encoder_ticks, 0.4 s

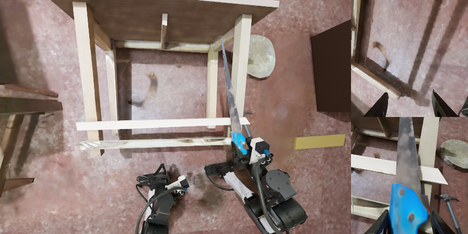R joints 19 81 122 -86 10 9, 292 -155 419, 71 6 -70, 9 -100 1, 55. L joints -22 49 74 -81 0 59, 169 153 282, 53 -22 -82, -84 -21 -49, 57. Camera 463 147 944, -8 -11 -99, -11 -99 12
2261,2974,3435,1071,2167,2152,55,1795,2609,2894,1132,2047,2723,57

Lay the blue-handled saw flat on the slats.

2425,3071,3503,1056,2278,2260,14,1795,2609,2894,1132,2047,2723,58
